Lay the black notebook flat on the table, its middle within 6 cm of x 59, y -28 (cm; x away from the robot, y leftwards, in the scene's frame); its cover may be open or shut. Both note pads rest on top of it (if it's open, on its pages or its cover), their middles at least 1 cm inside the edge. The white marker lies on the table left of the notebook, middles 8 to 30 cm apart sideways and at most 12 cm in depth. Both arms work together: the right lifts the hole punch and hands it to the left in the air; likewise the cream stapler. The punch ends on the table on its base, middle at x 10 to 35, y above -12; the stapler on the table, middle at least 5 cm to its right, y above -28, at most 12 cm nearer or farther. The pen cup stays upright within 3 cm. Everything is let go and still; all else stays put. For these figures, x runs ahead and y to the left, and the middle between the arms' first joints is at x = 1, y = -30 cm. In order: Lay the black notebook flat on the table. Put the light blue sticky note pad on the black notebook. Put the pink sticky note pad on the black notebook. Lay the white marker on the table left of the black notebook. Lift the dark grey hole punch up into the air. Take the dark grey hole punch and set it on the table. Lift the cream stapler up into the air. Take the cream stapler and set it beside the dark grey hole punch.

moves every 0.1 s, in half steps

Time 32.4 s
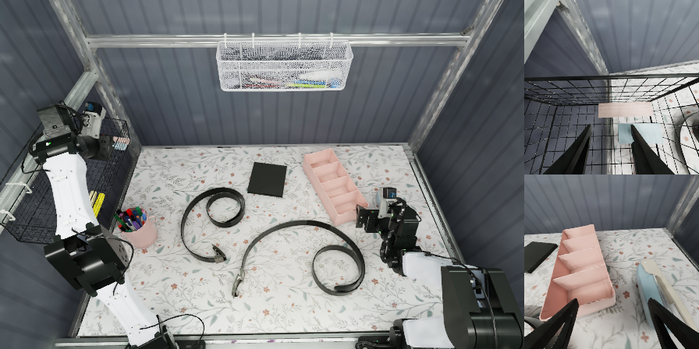C551 R588700382496543590600504502094 L384649405490564576598520496050

L512388464530504500490
L513374460534504501490
L515400471528506504490
L515432484519506505490
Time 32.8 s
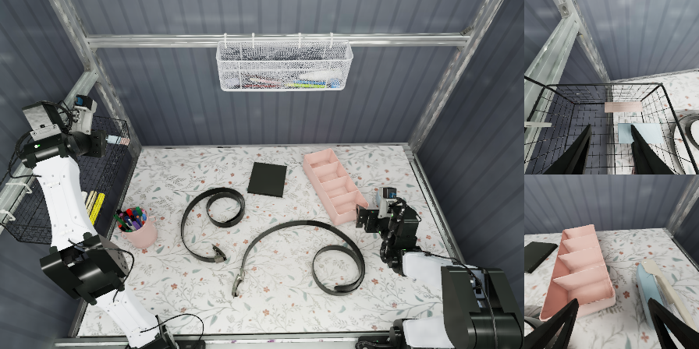C551 R588700382496543590600504502094 L385639402491557582598520497050

L510456490513504503490
L506464492510504503490
L506464492510504503490
L508464493510504503490
L506464492510504503490
L506464492510504503490
L506464492510504503490
L506464492510502503490
L506464492510502503490
L506466492510502503490
L506466492510502503490
L506466492510502503490
